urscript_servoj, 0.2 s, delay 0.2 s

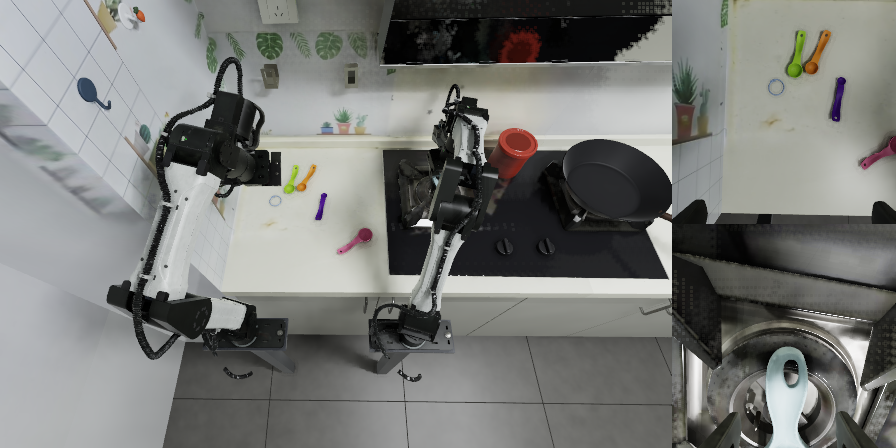R joints -16 127 112 -68 -2 -25, 447 -327 80, 13 0 -99, 16 -99 2, 56. L joints -16 77 99 -84 -7 -15, 275 152 303, 48 -1 -88, 1 -100 2, 94. Camera -168 -45 887, 48 3 -88, 2 -100 -2
servoj([-0.2712, 2.2168, 1.9620, -1.1874, -0.0385, -0.4331]) # right
rq_move(104) # right
servoj([-0.2790, 1.3459, 1.7282, -1.4651, -0.1221, -0.2632]) # left
rq_move(0) # left

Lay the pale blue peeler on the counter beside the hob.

servoj([-0.2898, 2.2213, 1.9134, -1.1210, -0.0968, -0.4322]) # right
rq_move(102) # right
